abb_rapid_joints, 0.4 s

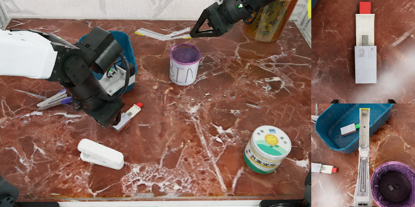R joints 16 103 87 -46 -36 -28, 385 -91 197, 21 68 -71, 83 -50 -24, 17. L joints -39 82 46 -35 1 1, 230 121 63, 24 -21 -95, -64 -77 1, 47. Camera -164 24 571, 65 -2 -76, -1 -100 2
T_ROB_R: MoveAbsJ [16.1,103.0,86.8,-45.5,-35.9,-27.6], vmax, fine, tool0;
T_ROB_R: g_MoveTo 16.6;
T_ROB_L: MoveAbsJ [-38.5,82.4,45.7,-34.6,0.5,1.2], vmax, fine, tool0;
T_ROB_L: g_MoveTo 46.6;

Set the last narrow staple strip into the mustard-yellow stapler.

T_ROB_R: MoveAbsJ [17.2,105.2,90.5,-53.9,-33.1,-34.0], vmax, fine, tool0;
T_ROB_R: g_MoveTo 0.2;
